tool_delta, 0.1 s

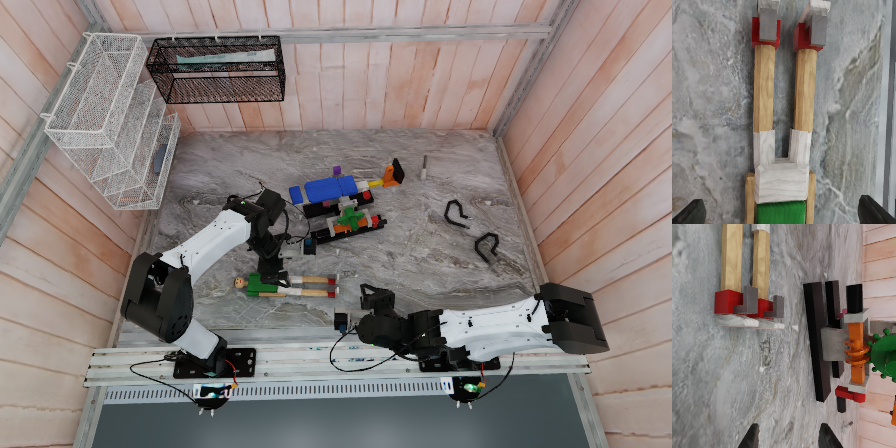R 61 871 290, -40 52 75, 0 -82 57, 33. L -136 877 355, 35 92 -17, 1 -19 -98, 84. Camera 966, -1 87 49, 100 1 0

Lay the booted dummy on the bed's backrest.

R478569512485490525501 L470506495502532514508
